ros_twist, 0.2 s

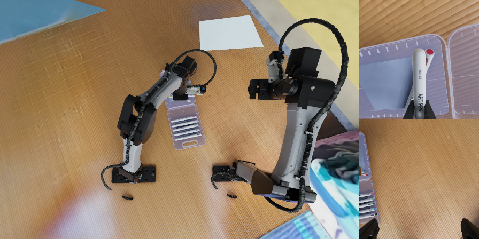R 279 -277 300, 47 -1 -88, 0 -100 1, 93. L 370 8 57, 10 -6 -99, -100 0 -10, 11. Camera -14 19 878, 30 0 -95, -1 -100 0

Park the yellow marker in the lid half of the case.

right_twist: {linear: {x: 0.000, y: 0.000, z: 0.000}, angular: {x: 0.00, y: 0.00, z: 0.00}}
right_gripper: {position: 0.093}
left_twist: {linear: {x: 0.109, y: 0.021, z: 0.000}, angular: {x: 0.05, y: 0.01, z: -0.35}}
left_gripper: {position: 0.004}
